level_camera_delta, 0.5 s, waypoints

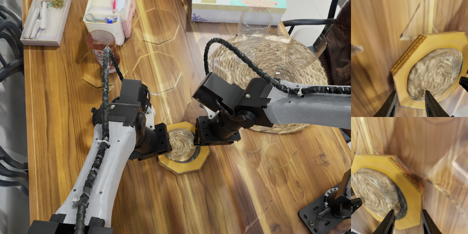R 73 680 226, -34 94 -7, 92 35 17, 39. L -35 681 204, 36 93 4, 92 -36 17, 40. Camera 714, 0 92 40, 100 0 0

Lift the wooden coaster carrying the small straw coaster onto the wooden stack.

R500505498499502501511 L499497503501499500499
